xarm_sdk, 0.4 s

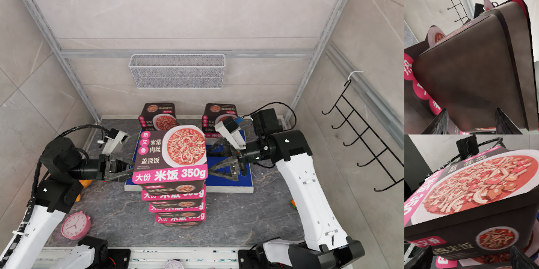R 178 -90 417, -15 97 -17, 92 8 -37, 82. L 163 104 405, 3 -100 -2, -38 -3 92, 50. Camera -110 -73 875, 64 1 -77, 1 -100 0
right.set_servo_cartesian([177.7, -89.7, 416.9, -114.9, -65.6, 31.9])
right.set_gripper_position(742)
left.set_servo_cartesian([162.7, 103.9, 405.0, 91.1, -22.5, 1.3])
left.set_gripper_position(448)

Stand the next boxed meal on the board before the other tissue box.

right.set_servo_cartesian([174.9, -80.2, 432.3, -110.6, -65.9, 30.8])
right.set_gripper_position(751)
left.set_servo_cartesian([167.6, 96.0, 422.4, 90.7, -23.1, 1.3])
